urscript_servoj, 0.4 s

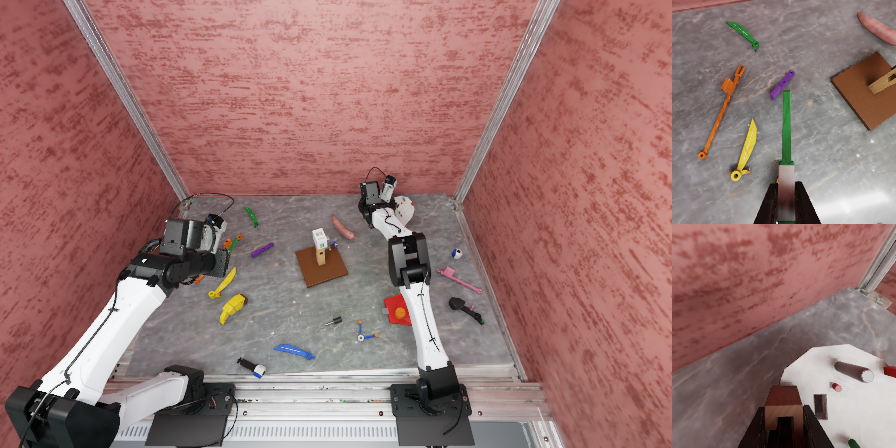R joints 11 155 132 -19 41 25, 665 -273 67, 68 -53 -50, -57 -82 10, 19. L joints -10 65 62 -48 1 0, 299 244 228, 61 -14 -78, -21 -98 1, 9. Camera -124 -60 889, 64 0 -77, 0 -100 0
servoj([0.1983, 2.7098, 2.3094, -0.3380, 0.7225, 0.4432]) # right
rq_move(200) # right
servoj([-0.1687, 1.1266, 1.0753, -0.8422, 0.0186, 0.0049]) # left
rq_move(229) # left

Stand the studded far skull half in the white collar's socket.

servoj([0.2136, 2.4505, 1.8651, 0.0064, 0.5569, 0.3194]) # right
rq_move(255) # right
rq_move(255) # left
